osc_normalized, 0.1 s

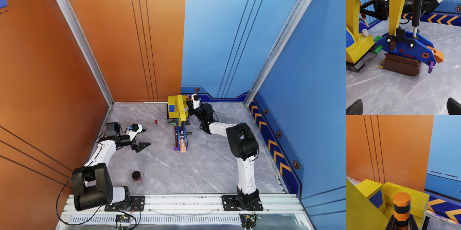R 566 -54 195, 86 51 -3, 51 -86 0, 14. L 298 204 183, 36 -89 -29, -93 -37 0, 95. Camera -128 55 874, 65 0 -76, 0 -100 0

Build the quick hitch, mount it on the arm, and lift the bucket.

[0.005, 0.004, -0.026, -0.003, 0.010, -0.004, 1.00, 0.000, 0.000, 0.000, 0.000, 0.000, 0.000, -0.99]
